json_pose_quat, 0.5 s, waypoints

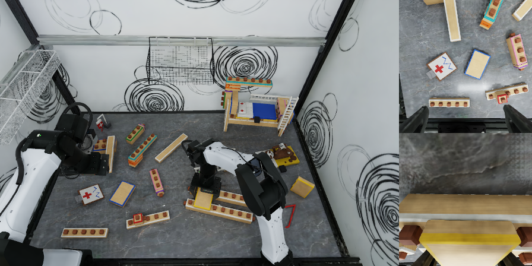R 252 -84 43, -27 7 -96, -24 -97 0, 64. L 265 291 227, 26 0 -97, 0 -100 0, 90. Camera -131 -49 897, 64 -2 -77, -1 -100 1
{"right": {"position": [0.252, -0.084, 0.043], "rotation": [0.016, -0.983, 0.119, 0.141], "gripper": 0.064}, "left": {"position": [0.265, 0.291, 0.227], "rotation": [0.002, -0.992, 0.002, -0.129], "gripper": 0.090}}

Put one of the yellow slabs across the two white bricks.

{"right": {"position": [0.251, -0.087, 0.043], "rotation": [0.017, -0.982, 0.127, 0.141], "gripper": 0.029}}
